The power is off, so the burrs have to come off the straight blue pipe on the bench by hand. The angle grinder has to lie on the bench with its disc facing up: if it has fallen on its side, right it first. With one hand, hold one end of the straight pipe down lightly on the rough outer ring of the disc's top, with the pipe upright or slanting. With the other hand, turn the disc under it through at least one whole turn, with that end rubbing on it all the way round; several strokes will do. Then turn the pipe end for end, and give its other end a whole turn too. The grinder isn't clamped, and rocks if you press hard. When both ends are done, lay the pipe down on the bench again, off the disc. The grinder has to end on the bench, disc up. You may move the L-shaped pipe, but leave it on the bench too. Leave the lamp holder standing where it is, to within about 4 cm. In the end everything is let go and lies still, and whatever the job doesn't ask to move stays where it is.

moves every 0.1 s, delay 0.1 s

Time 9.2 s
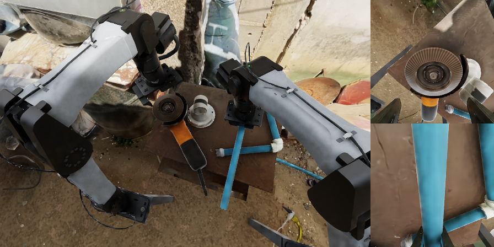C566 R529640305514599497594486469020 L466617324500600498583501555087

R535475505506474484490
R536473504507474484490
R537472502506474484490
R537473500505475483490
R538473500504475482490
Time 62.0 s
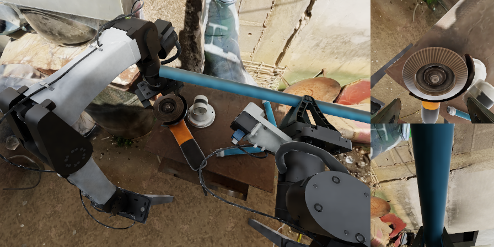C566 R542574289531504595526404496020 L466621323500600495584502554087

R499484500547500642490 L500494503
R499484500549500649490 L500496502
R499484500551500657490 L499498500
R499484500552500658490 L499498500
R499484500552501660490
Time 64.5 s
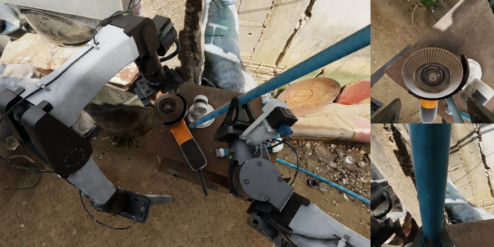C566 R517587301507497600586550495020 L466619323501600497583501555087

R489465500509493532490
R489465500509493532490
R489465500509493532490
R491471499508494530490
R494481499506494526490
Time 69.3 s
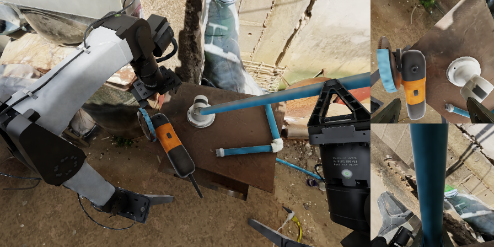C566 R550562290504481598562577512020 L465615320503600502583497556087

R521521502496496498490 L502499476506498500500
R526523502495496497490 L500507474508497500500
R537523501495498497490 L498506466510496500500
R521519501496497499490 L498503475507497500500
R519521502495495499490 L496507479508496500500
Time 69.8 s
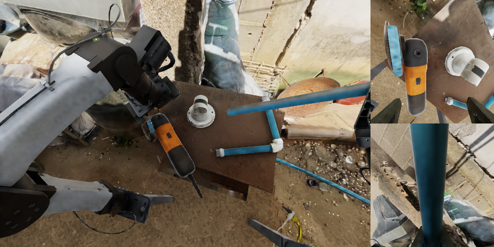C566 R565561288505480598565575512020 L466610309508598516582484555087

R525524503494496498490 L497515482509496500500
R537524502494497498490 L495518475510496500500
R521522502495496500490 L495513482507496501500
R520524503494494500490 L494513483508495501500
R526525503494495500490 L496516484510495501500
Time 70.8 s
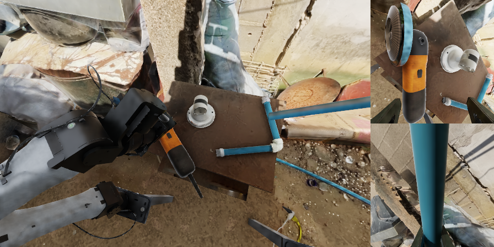C566 R586561285501479598570570514020 L466613294516587547577459549087

R505521505495500504490 L489533477520491498500
R507521506495501504490 L488528489514490500500
R507518505496501504490 L489527498511490500500
R505512503497501503490 L493527502509492500500
R503505501 L492532499507495503500
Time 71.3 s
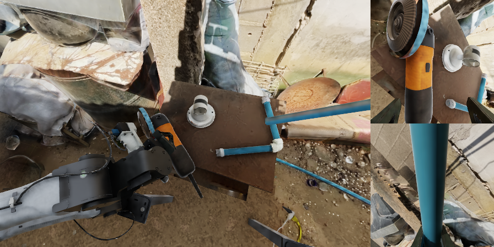C566 R587566286500484599568572512020 L465622286519575564571445544087

L492525499504497504500
L493522499503498504500
L494521499503498503500
L494523498502499504500
L494522499502499504500
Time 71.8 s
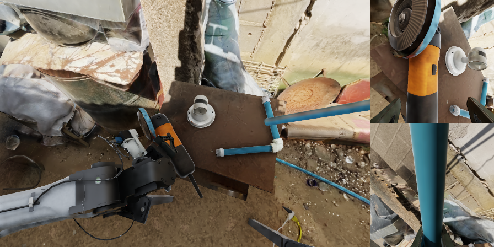C566 R587567287500485599567573511020 L464628285518571568569442543087

L494521499502500505500
L494522498501500505500
L494522498501500506500
L494521498501500505500
L493517498501500505500
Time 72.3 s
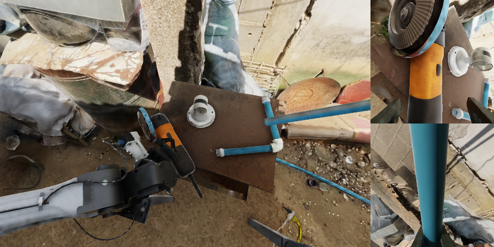C566 R587567287500485599567573511020 L464632285518570569568440543087

L493514498501500505500
L494513498500500505500
L494513498500500505500
L494513498500500505500
L495510499500500504500
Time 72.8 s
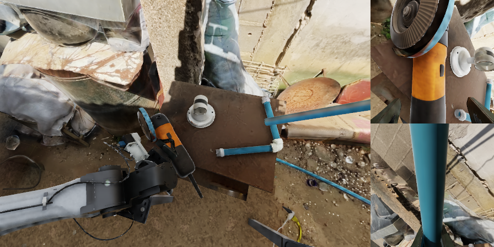C566 R587567287500485599567573511020 L464634285517570569569441543087

L497505499
hold
hold
hold
hold
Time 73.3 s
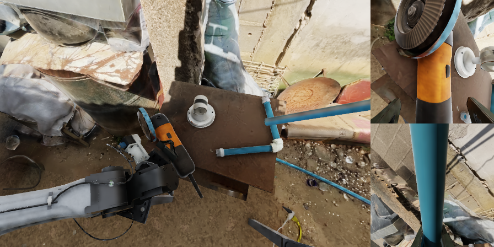C566 R587567287500485599567573511020 L463636285515570569570443543087

L503506507500500502500
L506512515499500503500
L505516518498501504500
L501519515497503506500
L501513507497504504500
L501512505497504504500
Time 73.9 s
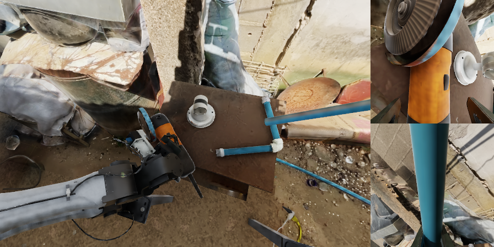C566 R587567287500485599567573511020 L465640291513570571569443544087

L502511506497504502500
L502511507497503502500
L501509504497503502500
L502508503497503502500
L502508504498503501500
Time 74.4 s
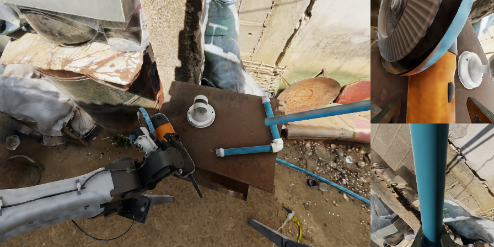C566 R587567287500485599567573511020 L465643294513570570570444544087

L502509504498503501500
L501509504498503502500
L501508504497503502500
L501506502497502501500
L501504500498502501500
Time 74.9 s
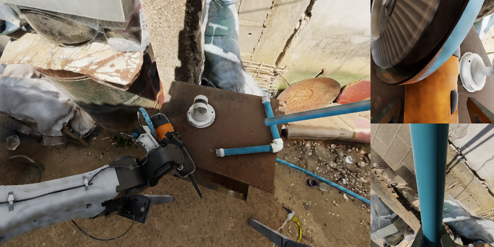C566 R587567287500485599567573511020 L466645296512570570571444543087

L502503500498502500500
L502502500
L502502500
L501502500
L502501500
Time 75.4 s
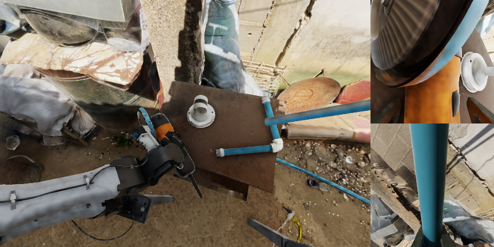C566 R587567287500485599567573511020 L466646296513571569571445543087

L501501499
hold
hold
hold
hold
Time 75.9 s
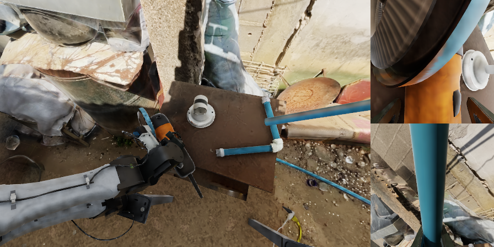C566 R587567287500485599567573511020 L466646296514572568572446543087

L499500500500500500460
L499500500500500500460
L499500500500500500460
L500499500501500500460
L500499500501500500460
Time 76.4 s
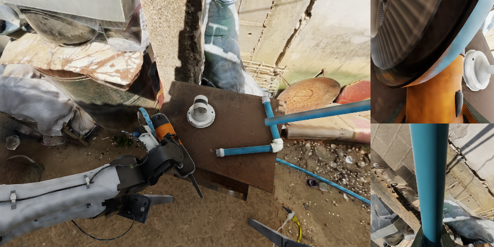C566 R587567287500485599567573511020 L466647295513572568572446543064

L500499500501500500460
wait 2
L495499498499500503490
L490500496497500506490
L491493496497500507490
L493486497497501507490
L496484500497501509490
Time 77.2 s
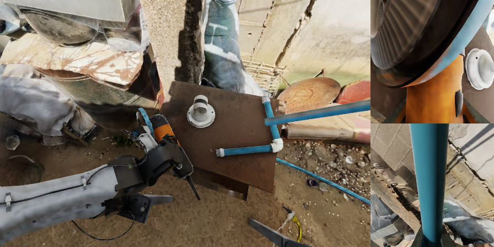C566 R587567287500485599567573511020 L464647294511575566576451543064

L500481504497501509490
L504481507497500511490
L507480511497500512490
L509479513498500513490
L509478514498500513490
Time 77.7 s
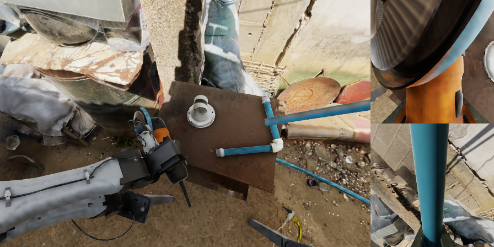C566 R587567287500485599567573511020 L461647291496583555586475544064

L510478516499500513490
L510477517500501513490
L510477518501502514490
L509477518501502515490
L508476518501502516490
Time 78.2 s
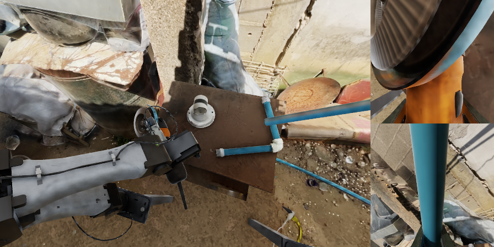C566 R587567287500485599567573511020 L461646291478587544590502543064

L508476519501503516490
L508476520502503516490
L509475520502503516490
L509475521502504516490
L508475522503505516490
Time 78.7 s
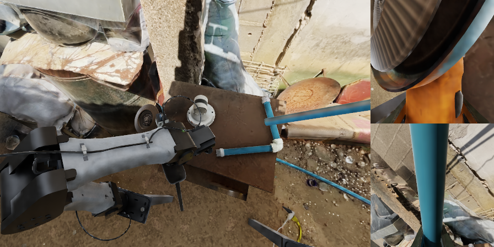C566 R587567287500485599567573511020 L461646291457584533588530537064

L508474522503506517490
L508474522503506518490
L508475523503507517490
L509475524504507516490
L510477525506508513490
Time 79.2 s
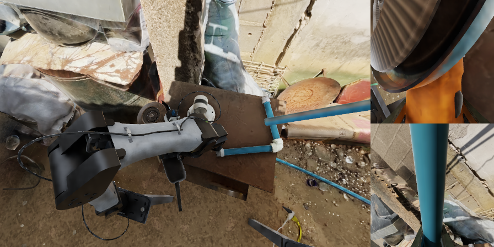C566 R587567287500485599567573511020 L462646292440576524579553530064

L511478525507508511490
L513481525509508507490
L514483526510508504490
L512485524510508502490
L511486522509507502490
